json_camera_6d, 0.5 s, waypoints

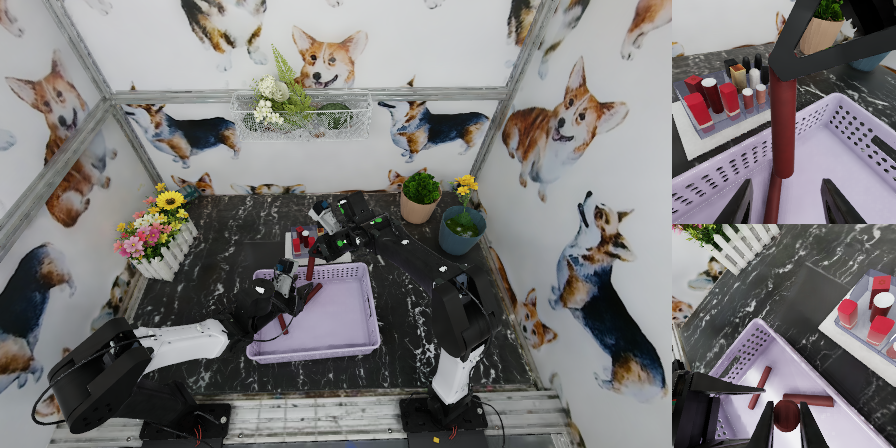R -57 73 852, -75 30 59, 54 -24 81, 18. L -91 157 855, 55 -34 77, 83 32 -45, 48. Camera 889, 0 -64 -77
{"right": {"position": [-0.057, 0.073, 0.852], "rotation": [-0.386, -0.922, -0.019, 0.539, -0.242, 0.807], "gripper": 0.018}, "left": {"position": [-0.091, 0.157, 0.855], "rotation": [0.094, -0.884, -0.457, 0.832, 0.322, -0.451], "gripper": 0.048}}

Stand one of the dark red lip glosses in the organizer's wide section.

{"right": {"position": [-0.087, 0.012, 0.874], "rotation": [-0.417, -0.891, -0.180, 0.598, -0.419, 0.683], "gripper": 0.004}, "left": {"position": [-0.094, 0.183, 0.878], "rotation": [0.268, -0.898, -0.350, 0.818, 0.404, -0.409], "gripper": 0.048}}
